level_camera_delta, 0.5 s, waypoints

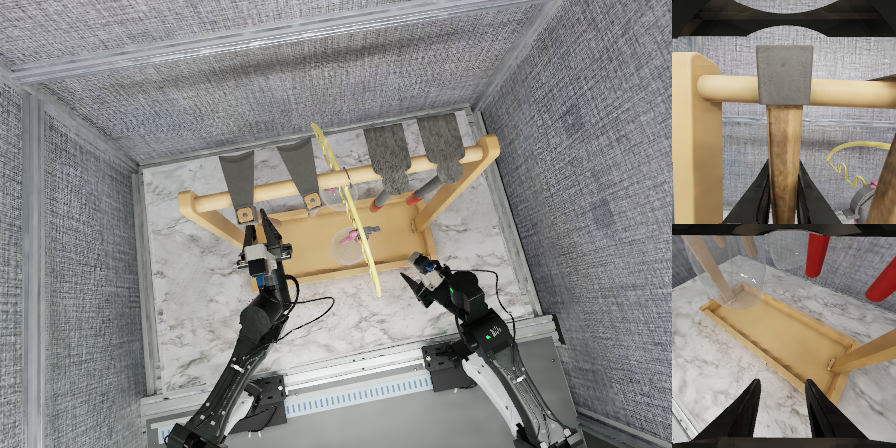R 186 950 103, -58 58 57, 70 0 71, 47. L -155 692 176, -18 -41 89, 98 -2 19, 23. Camera 1168, 0 97 23, 100 0 0

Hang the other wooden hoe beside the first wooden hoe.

R500500500500500500501 L503527513490498505525
